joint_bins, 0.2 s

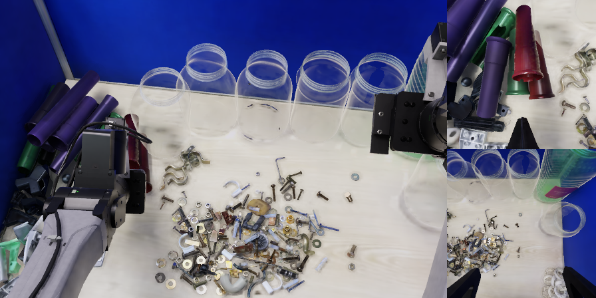R joints -13 77 100 -84 -5 -12, 280 -210 317, 49 -1 -87, 0 -100 1, 92. L joints 5 60 31 -25 -7 0, 268 214 89, 57 17 -81, 16 -98 -10, 0. Camera -86 -17 811, 53 8 -85, 14 -99 0

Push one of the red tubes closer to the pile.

128 128 128 128 128 128 255 147 137 153 107 140 146 0
